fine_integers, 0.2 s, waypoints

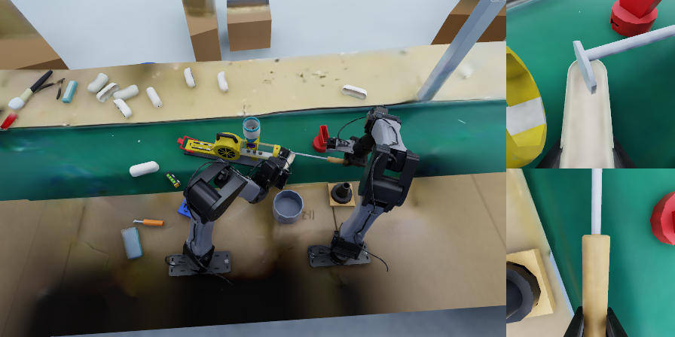R 312 -305 73, 8 23 -97, 96 -28 1, 18. L 331 -76 14, 65 -48 -60, -59 -80 0, 35. Camera -193 49 982, 48 -1 -88, -6 -100 -2
31215,-30516,7322,-23859,-17947,-3116,1774,33072,-7603,1444,24525,-8061,12316,3535

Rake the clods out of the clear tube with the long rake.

31062,-30407,7423,-23795,-17924,-3028,0,33074,-7606,1451,24522,-8062,12318,0
